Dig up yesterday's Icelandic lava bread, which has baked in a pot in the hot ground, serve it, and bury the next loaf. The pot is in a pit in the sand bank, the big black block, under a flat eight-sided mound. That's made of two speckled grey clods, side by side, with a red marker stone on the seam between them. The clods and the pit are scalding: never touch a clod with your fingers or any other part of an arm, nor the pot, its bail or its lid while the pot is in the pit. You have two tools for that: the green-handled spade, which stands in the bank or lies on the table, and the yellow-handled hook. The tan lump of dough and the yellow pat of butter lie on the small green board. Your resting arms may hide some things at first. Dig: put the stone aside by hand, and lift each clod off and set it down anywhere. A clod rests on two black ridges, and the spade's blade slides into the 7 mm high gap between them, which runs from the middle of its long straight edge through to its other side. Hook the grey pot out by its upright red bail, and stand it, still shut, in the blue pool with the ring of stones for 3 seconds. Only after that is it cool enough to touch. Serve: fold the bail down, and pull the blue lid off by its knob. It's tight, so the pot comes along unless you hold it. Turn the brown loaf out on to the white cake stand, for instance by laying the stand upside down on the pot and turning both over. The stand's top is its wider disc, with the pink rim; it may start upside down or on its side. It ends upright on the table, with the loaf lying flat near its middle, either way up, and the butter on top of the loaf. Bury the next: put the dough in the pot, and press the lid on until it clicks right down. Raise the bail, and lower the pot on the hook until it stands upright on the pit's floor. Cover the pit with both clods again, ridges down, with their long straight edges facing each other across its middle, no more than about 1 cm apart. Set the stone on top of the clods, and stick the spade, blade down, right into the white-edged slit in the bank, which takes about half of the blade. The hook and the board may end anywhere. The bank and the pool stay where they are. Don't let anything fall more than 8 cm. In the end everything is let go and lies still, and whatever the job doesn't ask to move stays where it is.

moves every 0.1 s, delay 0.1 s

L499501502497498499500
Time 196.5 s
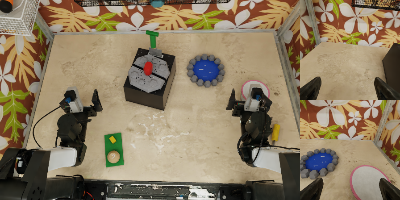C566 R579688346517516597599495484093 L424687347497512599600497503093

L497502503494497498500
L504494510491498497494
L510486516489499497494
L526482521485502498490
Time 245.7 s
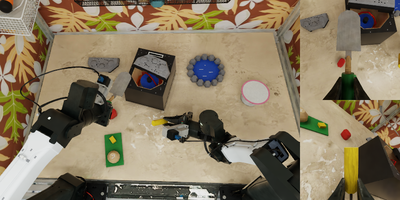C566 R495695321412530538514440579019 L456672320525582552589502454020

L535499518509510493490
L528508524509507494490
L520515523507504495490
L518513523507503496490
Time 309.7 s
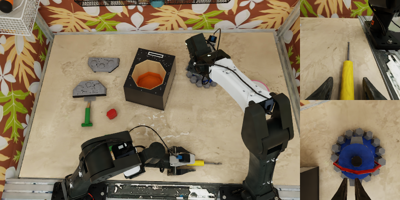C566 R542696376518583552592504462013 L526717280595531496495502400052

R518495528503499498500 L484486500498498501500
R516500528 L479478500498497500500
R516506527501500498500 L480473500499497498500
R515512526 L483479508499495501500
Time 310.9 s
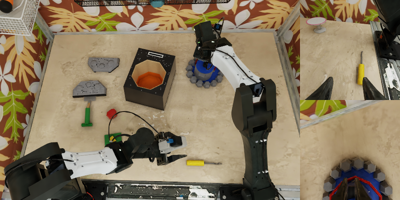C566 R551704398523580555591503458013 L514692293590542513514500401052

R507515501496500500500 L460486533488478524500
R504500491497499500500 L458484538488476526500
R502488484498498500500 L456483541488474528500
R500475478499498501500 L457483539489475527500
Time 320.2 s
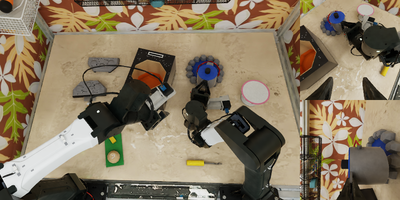C566 R538692354534509593505599489004 L498668317560571538553501415052

R479468461512497515497
R489482479510500514497
R496491491509502514497
R500496499508504514497
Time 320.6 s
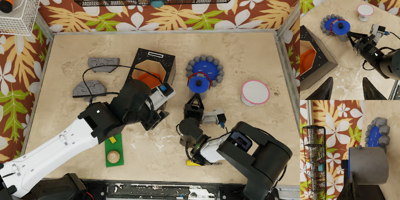C566 R531691344528509596503599490004 L498668317560571538553501415052

R500502501507503513497
R500504502506503512497
R500503502507503512497
R499502503507504512497
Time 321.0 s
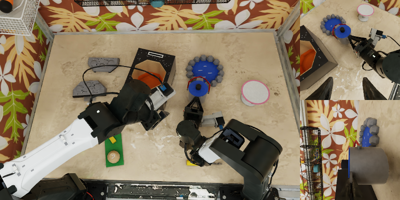C566 R531698344529512595502599487004 L498668317560571538553501415052

R499502503507504512497
R498501504507504511497
R498503505506503508497
R497502504504502506497
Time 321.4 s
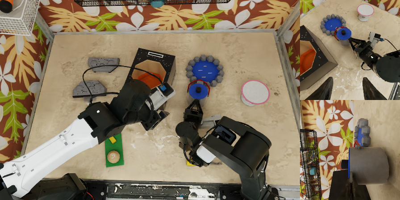C566 R532703344531513594497599488004 L498668317560571538553501415052

R497501503503501504497
R497500502
R497500502
R497501502
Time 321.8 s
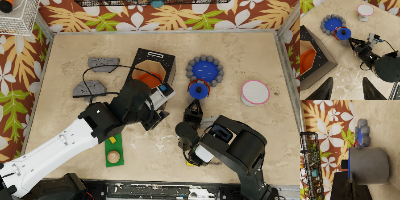C566 R532703344532512594495599489004 L498668317560571538553501415052

R496500502
R497500502
R497500502
R498500501
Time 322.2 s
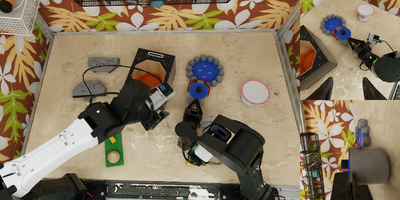C566 R532703344532511594494599490004 L498668317560571538553501415052

hold
hold
hold
L502503505498497503500
L505506512496494505500
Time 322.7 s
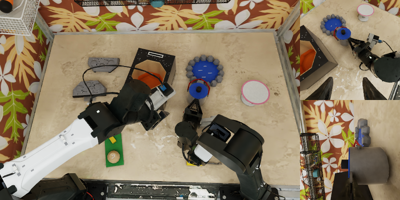C566 R532703344533511594494599490004 L498668317560571538553501415052

L519512524494493507500
L530518532492493509500
L538526536491493510500
L540531536491494510500
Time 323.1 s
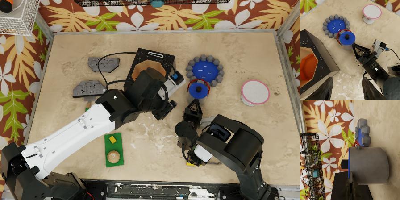C566 R532703344532511594494599490004 L506669327554575539557501418052

L538537532491494510500
L538540528491496511500
L533539522492497510500
L528537516493498509500
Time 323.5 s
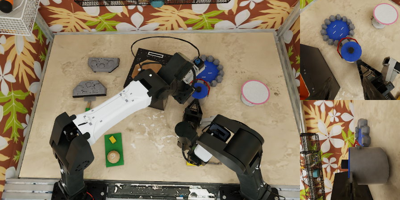C566 R532703344532511594494599491004 L524680343545581537562501421052

L521529510494498507500
L519522508496498504500
L516520504497500503500
L513522501497501503500
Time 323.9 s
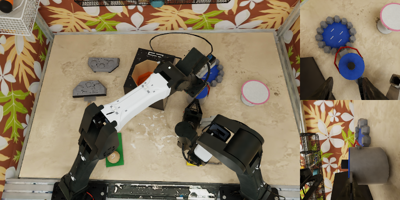C566 R532703344532511594494599490004 L532686349543583536563501422052

L507520496497501503500
L503517493497501504500
L501512491497501503500
L501510491497501503500
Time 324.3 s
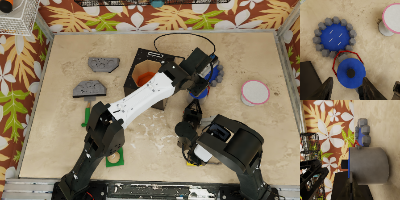C566 R531703344532511594494599490004 L533689351543583536563501422052

L501510491497501503500
L501510491497501503500
L501509492497501503500
L500507495498500502500
L499504498
